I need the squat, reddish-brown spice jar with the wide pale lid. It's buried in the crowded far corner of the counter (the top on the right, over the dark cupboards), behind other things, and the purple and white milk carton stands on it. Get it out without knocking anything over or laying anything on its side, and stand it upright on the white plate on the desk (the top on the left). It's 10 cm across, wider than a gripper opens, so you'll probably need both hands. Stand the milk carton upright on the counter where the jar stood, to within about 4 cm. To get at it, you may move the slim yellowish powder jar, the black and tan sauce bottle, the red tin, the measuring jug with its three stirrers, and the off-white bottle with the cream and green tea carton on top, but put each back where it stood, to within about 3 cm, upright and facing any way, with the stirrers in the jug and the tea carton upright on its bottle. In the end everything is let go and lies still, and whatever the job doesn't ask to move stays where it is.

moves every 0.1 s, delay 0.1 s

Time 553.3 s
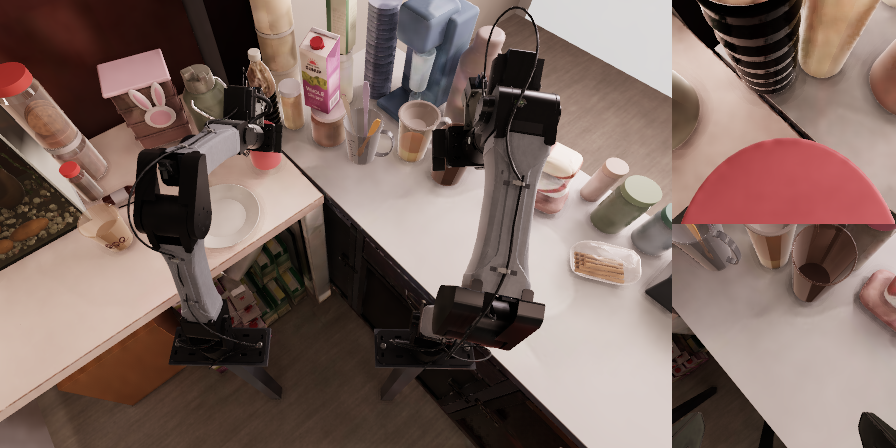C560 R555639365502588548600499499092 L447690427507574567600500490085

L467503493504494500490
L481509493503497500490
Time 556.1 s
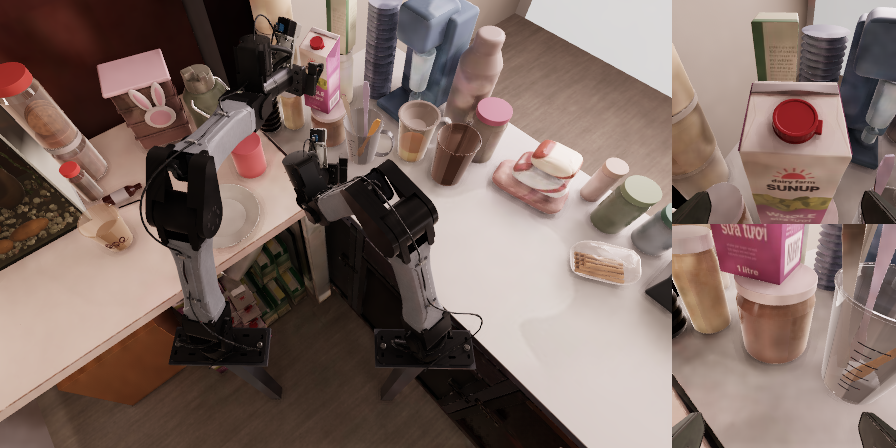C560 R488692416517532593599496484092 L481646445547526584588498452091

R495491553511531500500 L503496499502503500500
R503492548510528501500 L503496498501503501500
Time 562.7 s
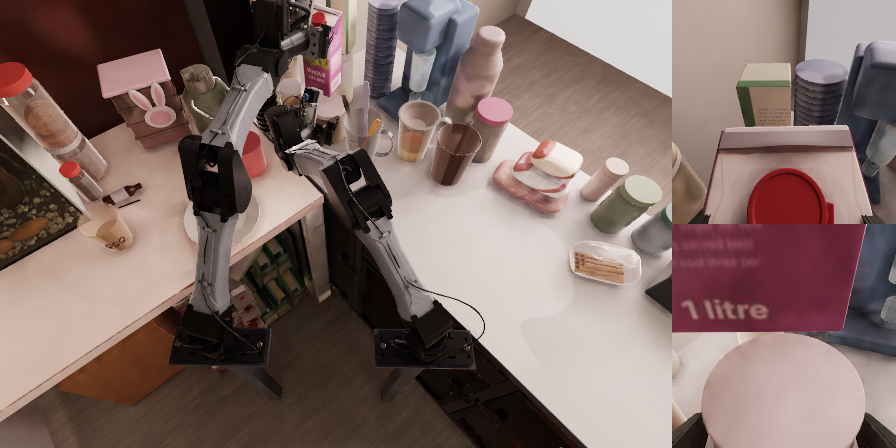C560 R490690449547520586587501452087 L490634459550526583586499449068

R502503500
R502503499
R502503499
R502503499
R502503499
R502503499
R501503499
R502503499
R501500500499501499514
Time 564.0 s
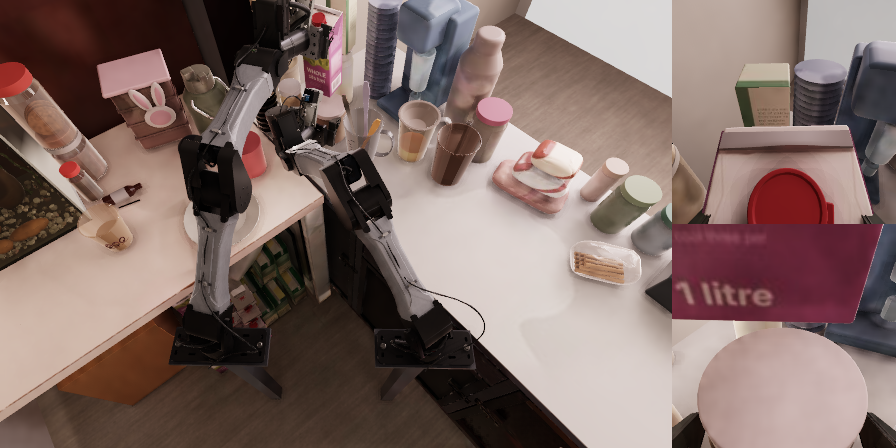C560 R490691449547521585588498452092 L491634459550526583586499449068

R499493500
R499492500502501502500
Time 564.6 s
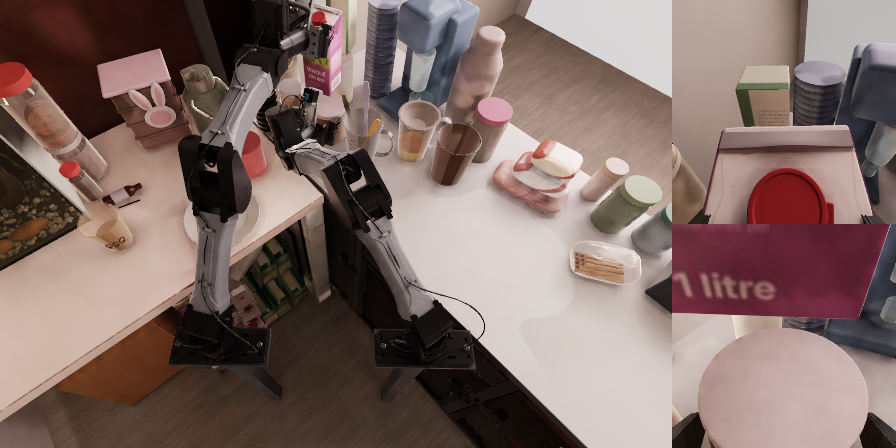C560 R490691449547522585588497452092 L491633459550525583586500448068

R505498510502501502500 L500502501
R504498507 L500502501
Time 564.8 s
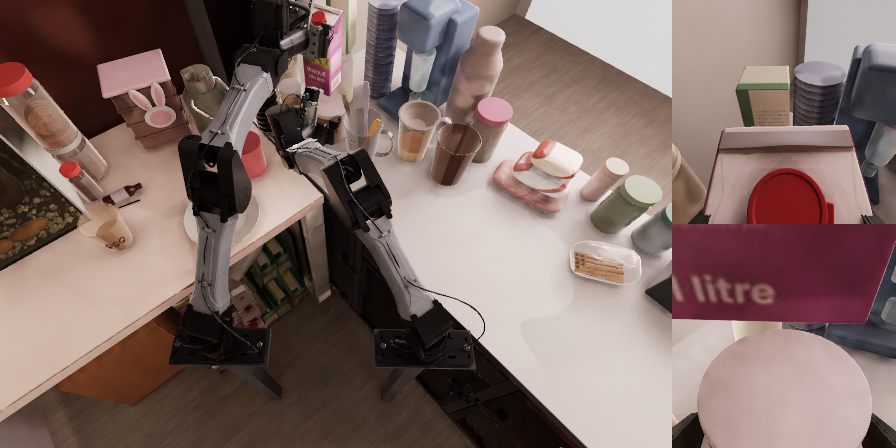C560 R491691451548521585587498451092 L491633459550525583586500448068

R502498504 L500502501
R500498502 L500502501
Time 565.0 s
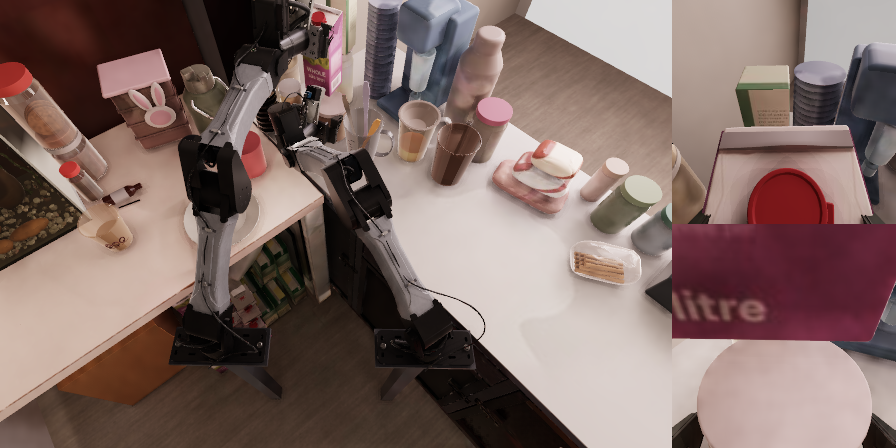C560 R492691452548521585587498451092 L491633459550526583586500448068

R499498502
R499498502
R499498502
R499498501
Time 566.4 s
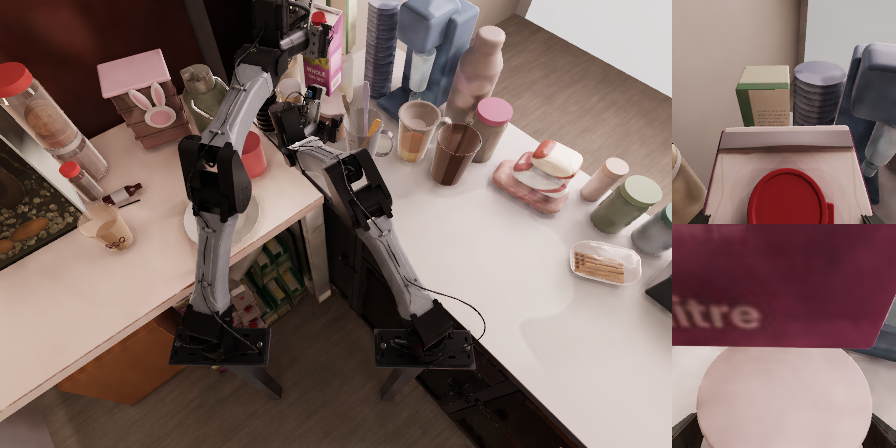C560 R492691452548521585587499451092 L491633459550526583586500448068

R499499500
hold
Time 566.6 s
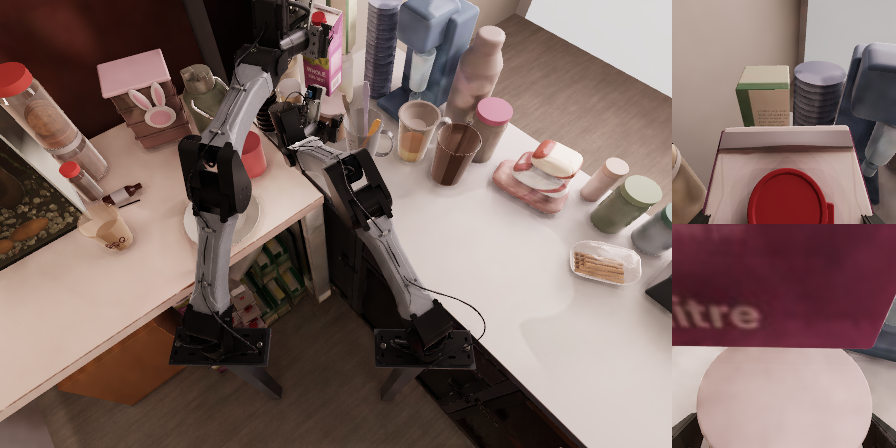C560 R492691452548521585587499451092 L491633459550526583586500448068

hold
hold
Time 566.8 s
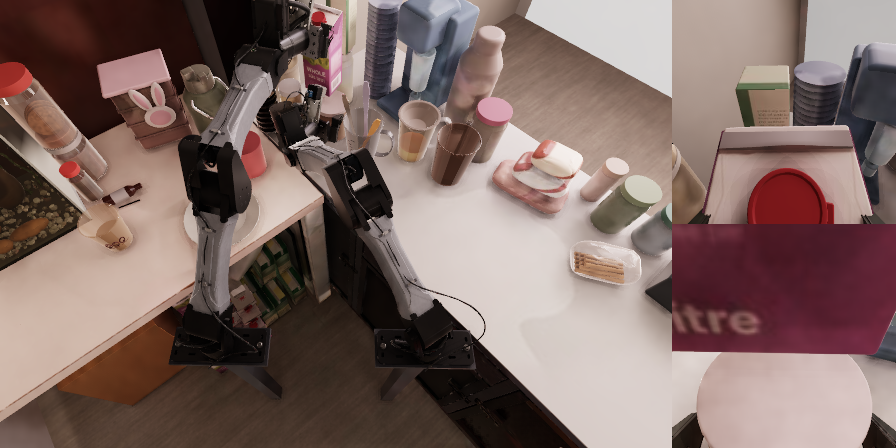C560 R492691452548521585587499451092 L491633459550526583586500448068

hold
R499500498
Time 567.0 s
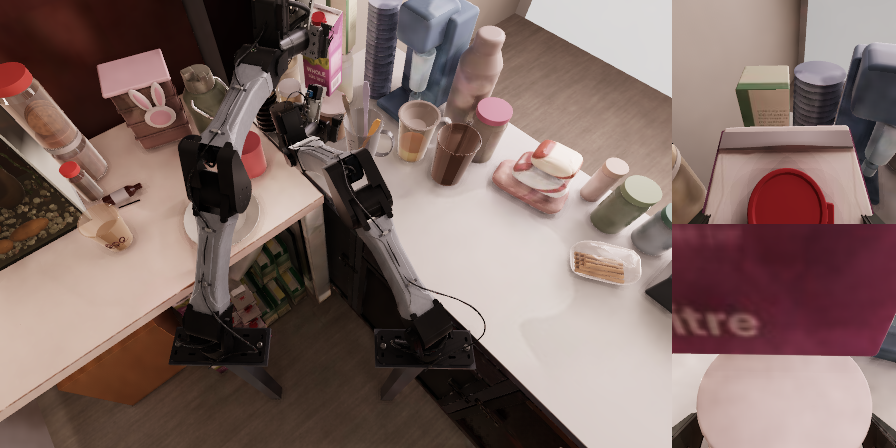C560 R492691453548521585587500451092 L491633459550526583586500448068

R499500498
hold
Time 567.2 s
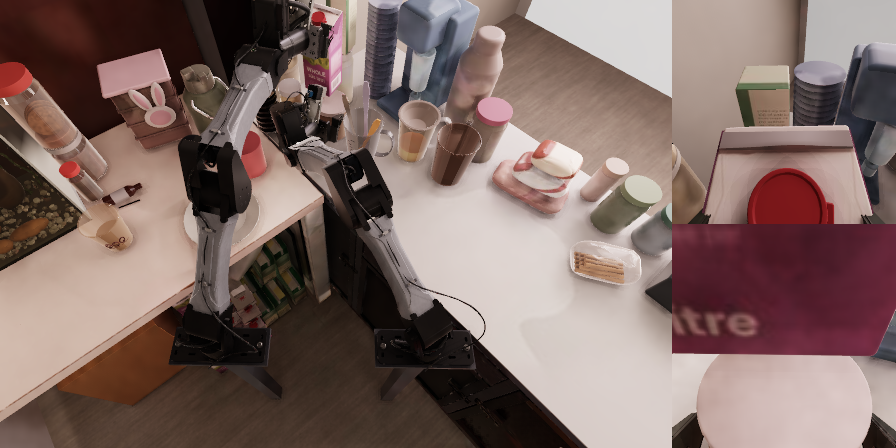C560 R492691453548521585587500451092 L491633459550526583586500448068

hold
R492489496
R484477493
R486464493
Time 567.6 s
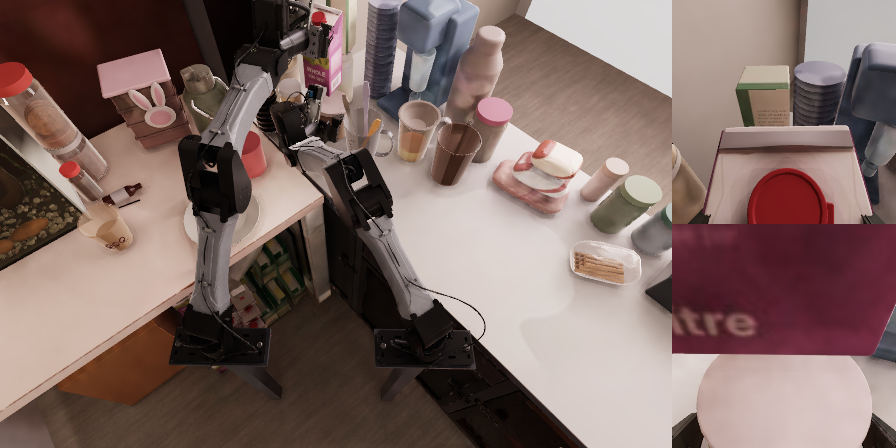C560 R492691453548521585587500451092 L491633459550526583586500448068

R485452493
R485444493503500500490
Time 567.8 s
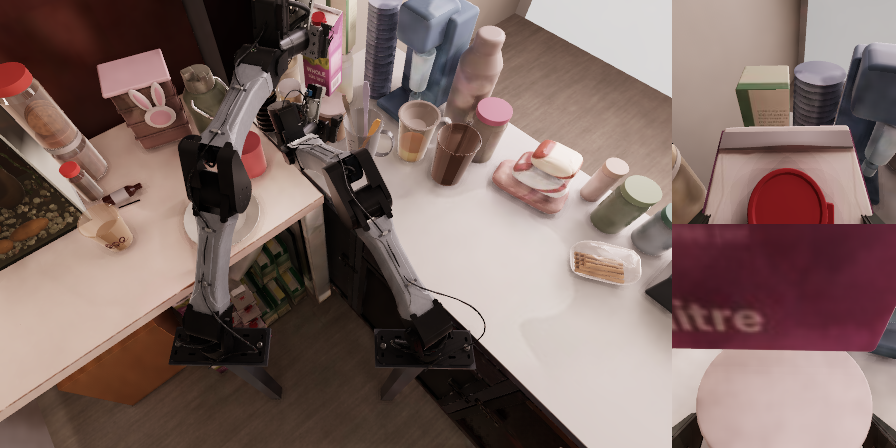C560 R491691452548524584587498451092 L491633459550526583586500448068

R485437494505500500490
R482439486507498500490
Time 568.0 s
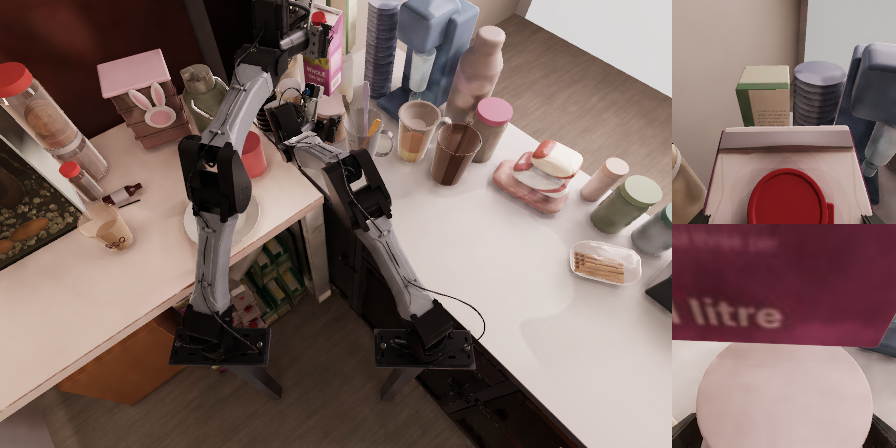C560 R491691451548526584587496451092 L491633459550526583586500448068

R480440476508496501490
R478441458508490501490
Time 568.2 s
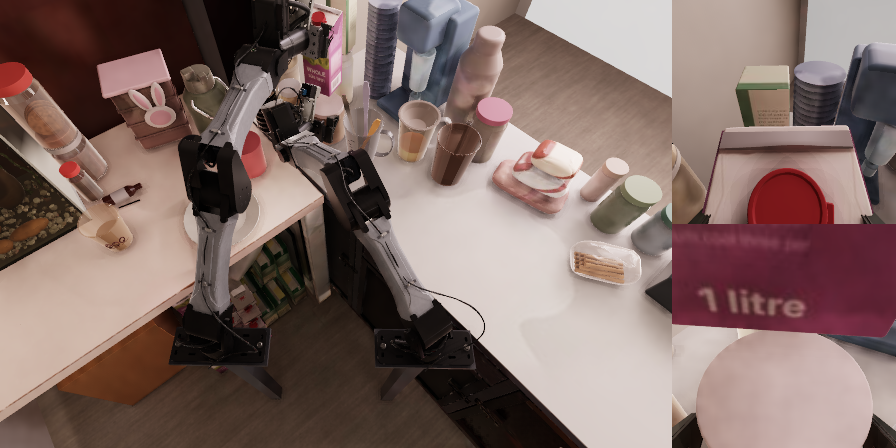C560 R488691449547527584588494453092 L491633459550526583586500448068

R477441446508485500490
R482440440508478500490
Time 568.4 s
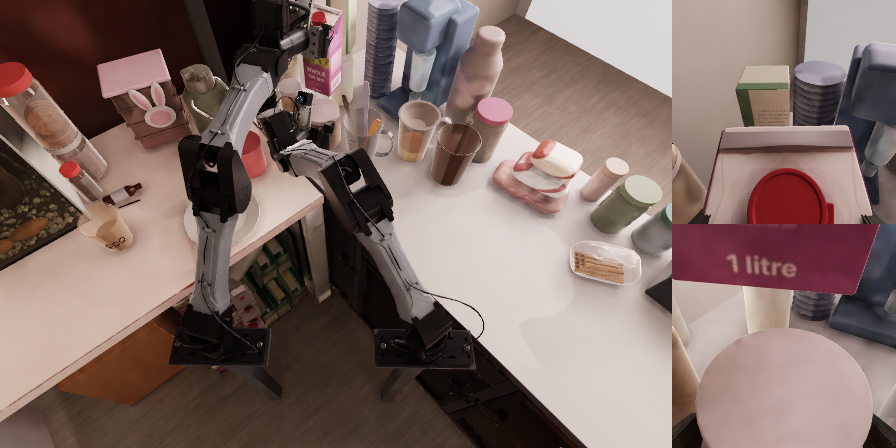C560 R485691441541527587591495459092 L491633459550526583586500448068

R488441440507474500490
R498445444507472500490
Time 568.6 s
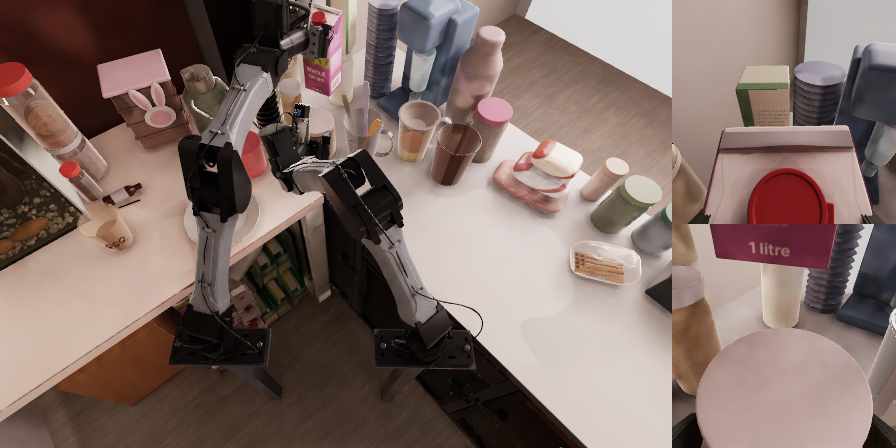C560 R483689430528527592596496471092 L491633459550526583586500448068

R504450448507471500490
R513456452507469500490 L502513498
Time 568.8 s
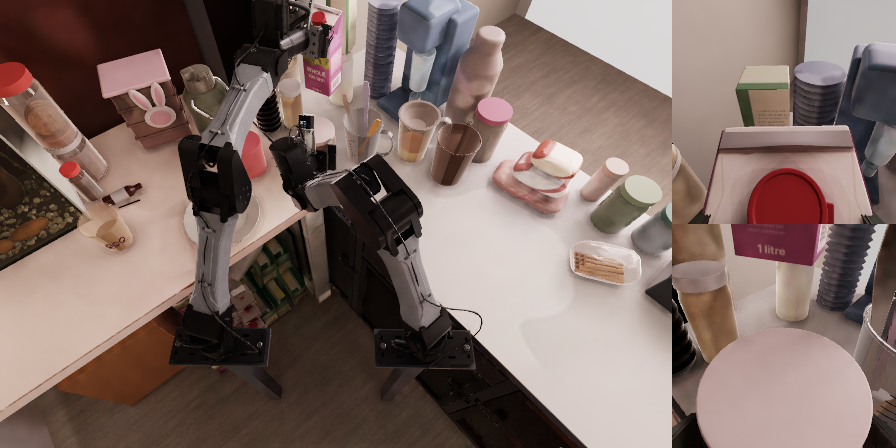C560 R484686419514527595599498486092 L491633459550526583586500448068

R520461455507468500490 L503525495
R527463460507468501490 L504548490
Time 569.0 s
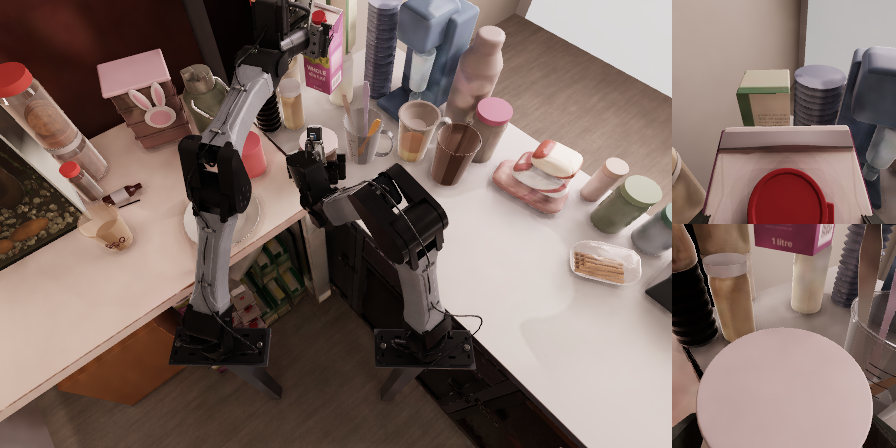C560 R486685411502528596600498498092 L491633459550524583586500448068

R530464463508468501490 L503560485496500501490
R518463472510471501490 L501560486497499500490
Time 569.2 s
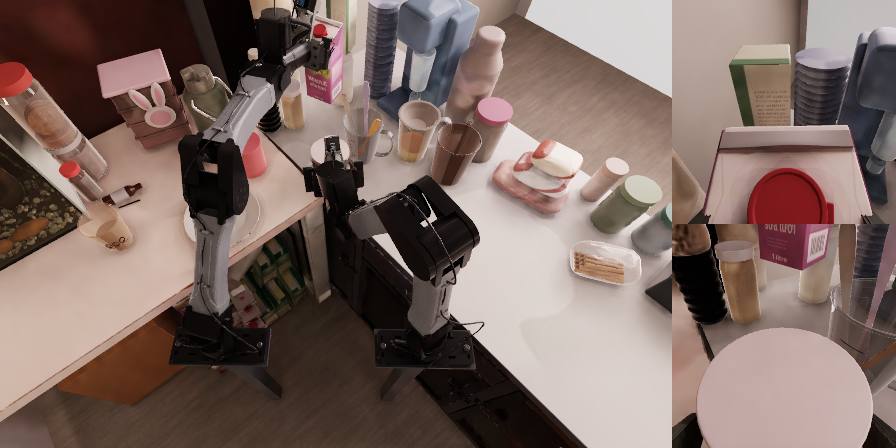C560 R494686403488531594599500513092 L491641460550523583586500448068

R505463479511474502490 L501556487
R492463490512481501490 L501550488
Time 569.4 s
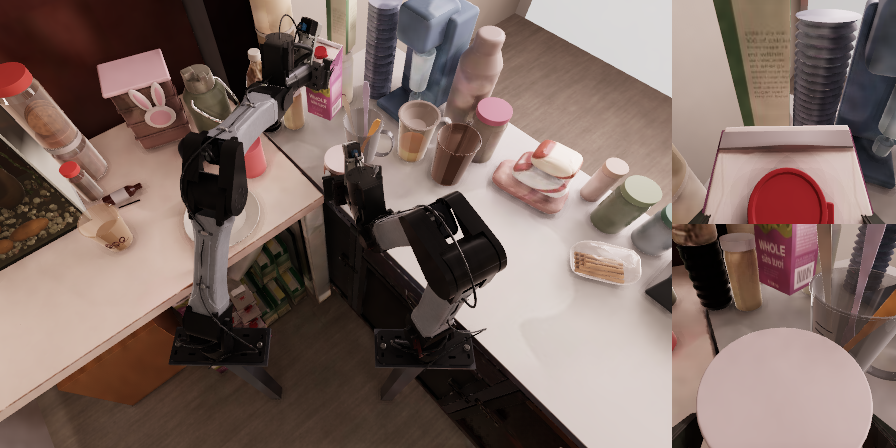C560 R503686397476532591597502525092 L491657459550526583586500448068

R486463497512486501490 L502549490
R487462503512491501490 L502544492
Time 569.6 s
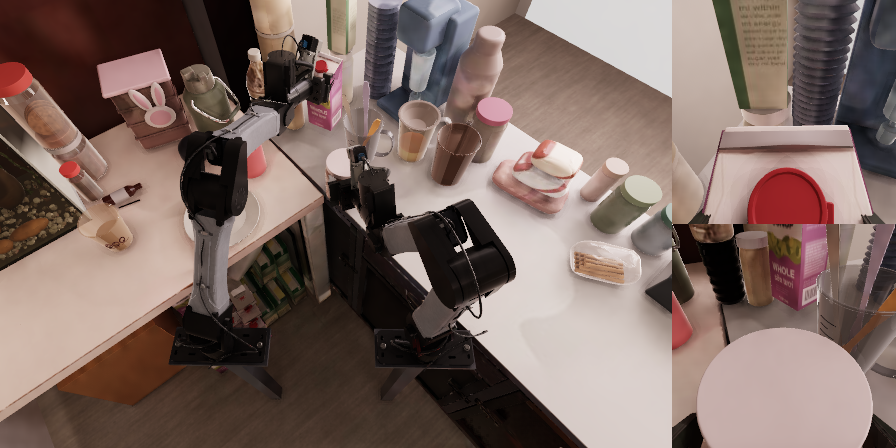C560 R503686394468532589594503533091 L490664458550524583586500448068

R491462505512495501490 L502546494496499501490
R494462506512497500490 L502549494493499502490
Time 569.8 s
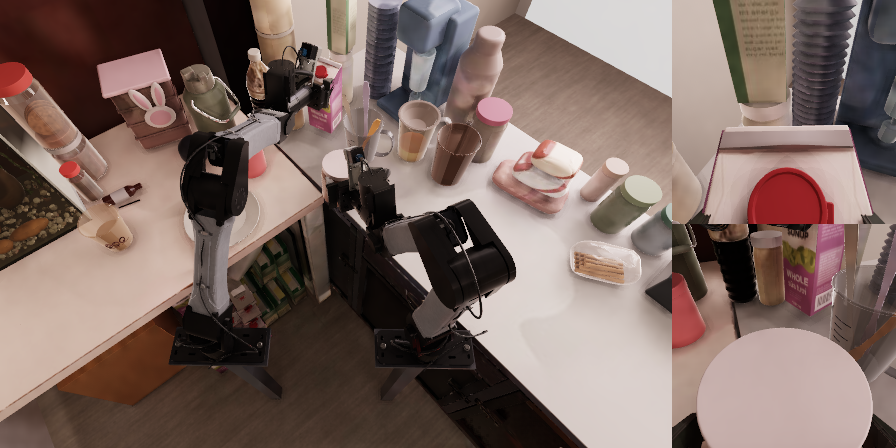C560 R502686393464532588593504537091 L490667457550521584586501448068

R496462506512498500490 L502553495490499503490
R497466507511499501490 L502560494488499504490
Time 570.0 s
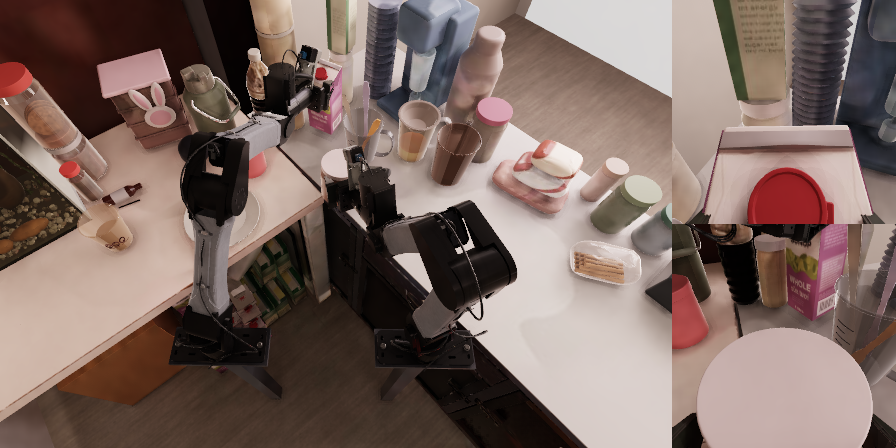C560 R501684393463530588592503538091 L490668457550520584586501448068

R497475507508499501490 L501563493487499504490
R497485506504500500490 L500570491485499505490
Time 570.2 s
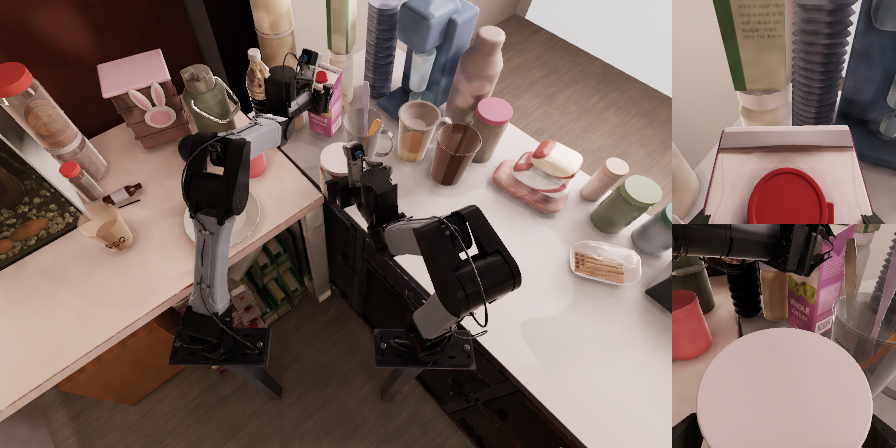C560 R501681393462526589592502539091 L490670457550522584586501448068

R498490505 L500575489483499505490
R499492504 L499583486481499506490
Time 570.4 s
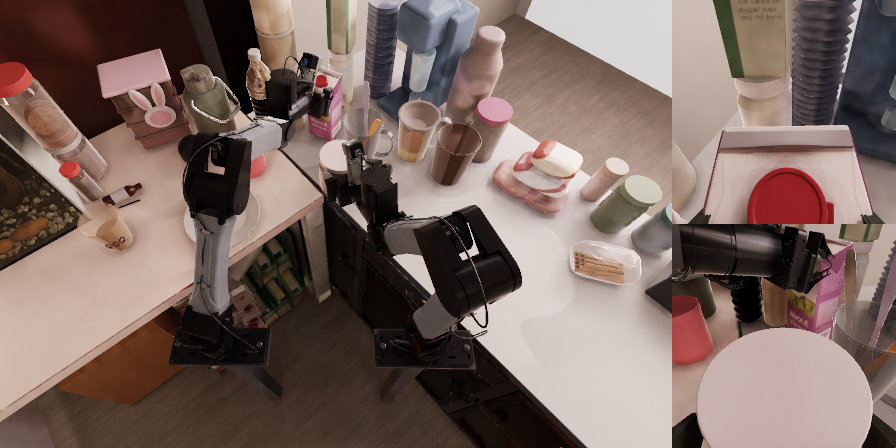C560 R501679394462524589592501539091 L490673456550524583586500448068

R500495503 L498596484478498507490
L498595484478498507517
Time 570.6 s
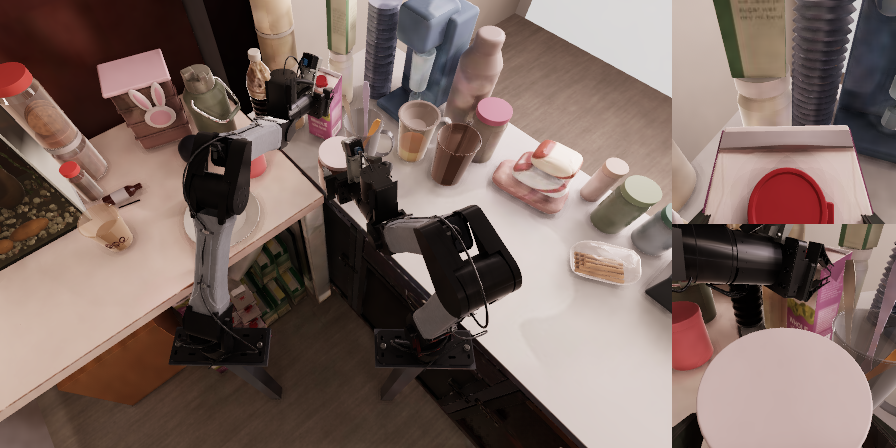C560 R500677395462523589592500539091 L490673456550524583586500448068

L498594484479499507517
L496580480477499508515
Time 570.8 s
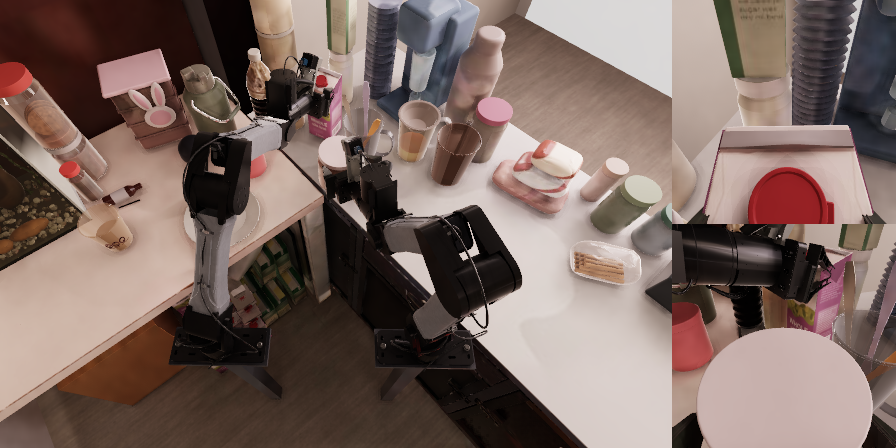C560 R500677395462523589592500539091 L490674456550524583586499449076

L493563477477499509500
L490521474480499509500
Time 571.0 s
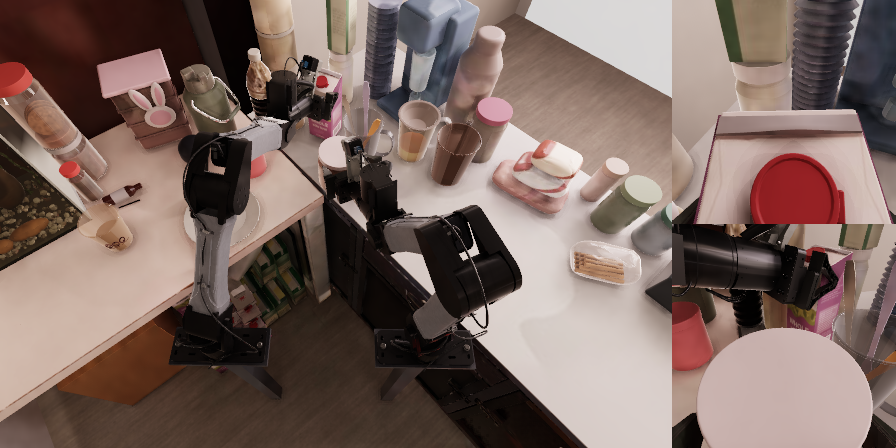C560 R500677395462523589592500539091 L490678455549531581586498449084

L487474473486499507500
L482432473492498506500
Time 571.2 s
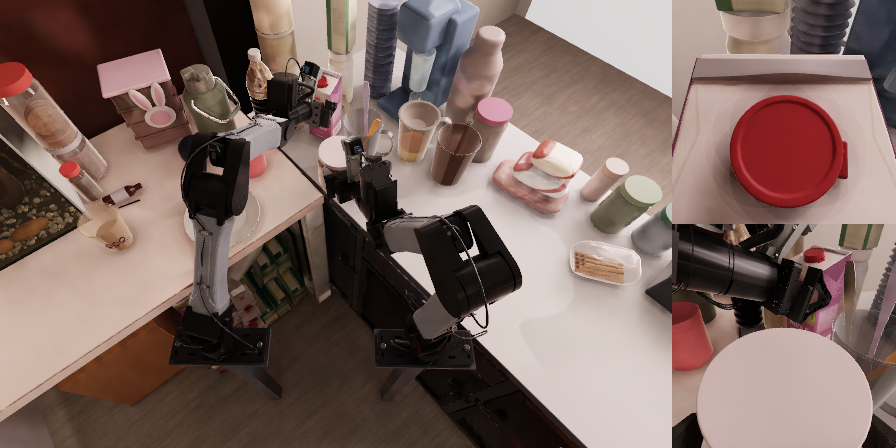C560 R500677395462523589592500539091 L488681451548543577586495449084

L480411475496498505500
L467425465494494505500
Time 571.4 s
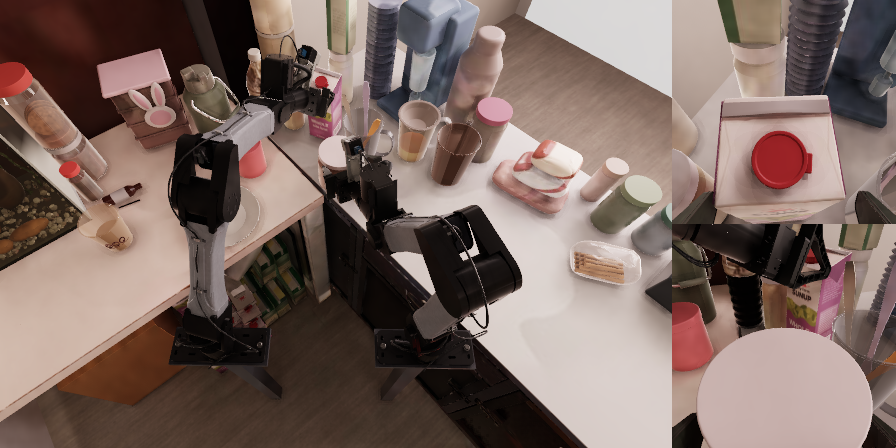C560 R500677395462523589592500539091 L487670448547546575586495449084

L452452459490489506500
R486500500500497500490 L437492456484483508508
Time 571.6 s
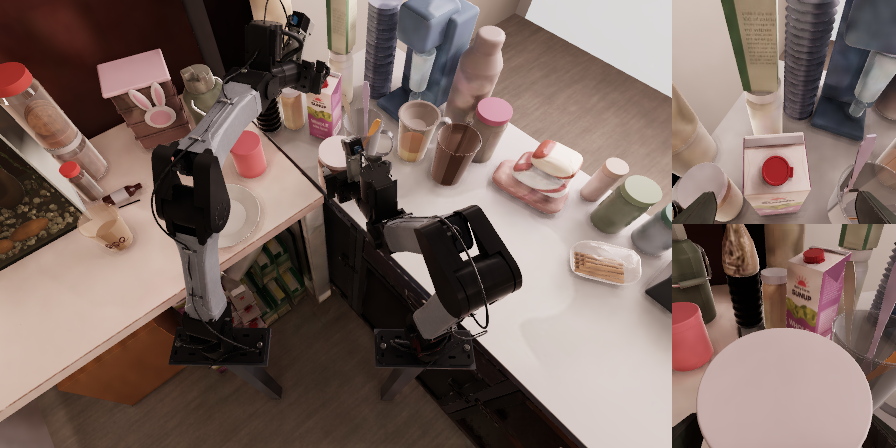C560 R500677395462523589592500539091 L483643439546544577586496450084

R472500500500494500490 L430515458482479508508
R447501498499488500490 L427530456480476508500
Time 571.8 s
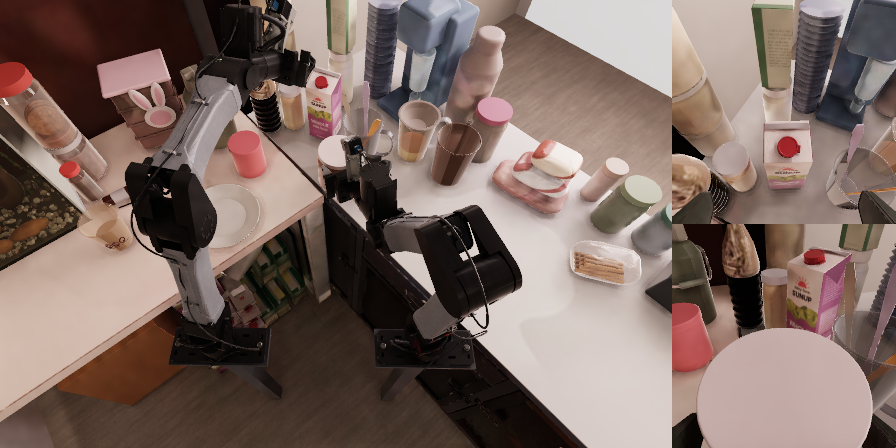C560 R499676395461522589592500540091 L474633431540546579590497456089

R429507497498483499490 L426541454477475508500
R421514491496481498490 L427545455476474508500
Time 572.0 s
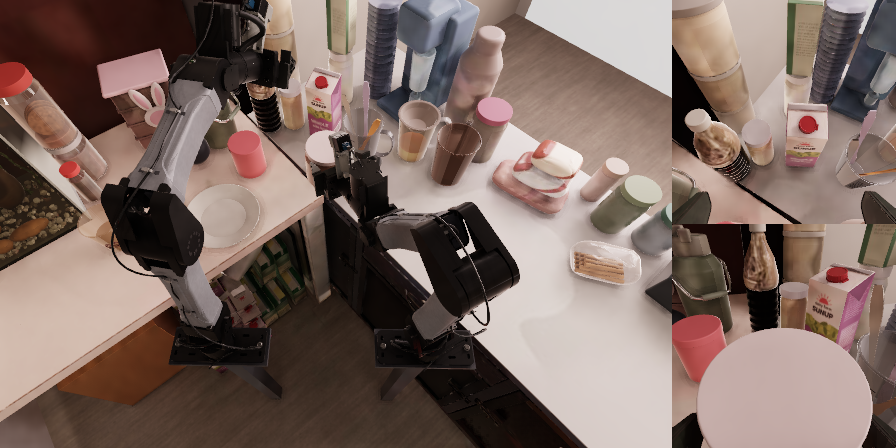C560 R490672395455519587589500546091 L463629422531551580594497465091

R420516485495480497490 L428545457476475507500
R421514478495479496490 L440547466478478506500
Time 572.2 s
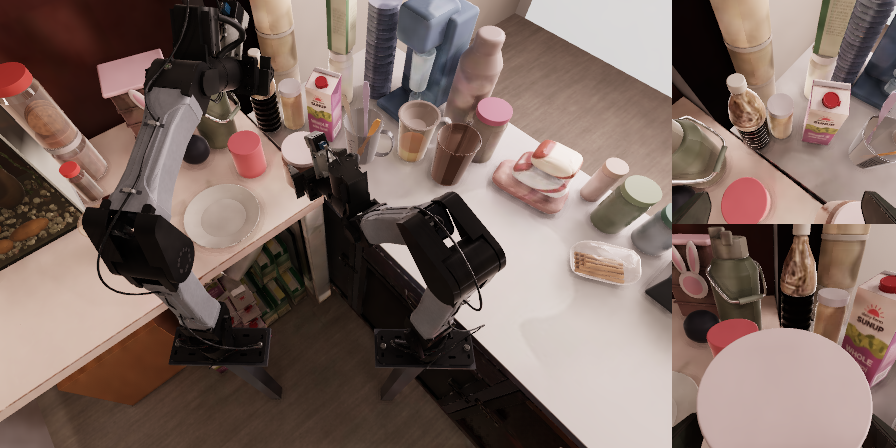C560 R477672394446520582583500555091 L453628413521556580597498476091

R421510474496479497490 L452549474479482505500
R421509471497478497490 L471552486481488504500
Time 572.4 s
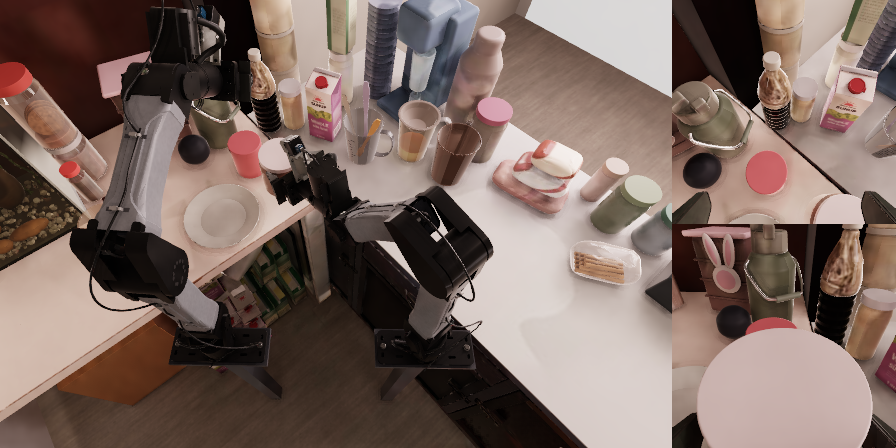C560 R464673390438523575577500564091 L444627407512559580599498486091

R421510470497478497490 L482554494482492503500
R431522474497483497490 L489553498483494503500
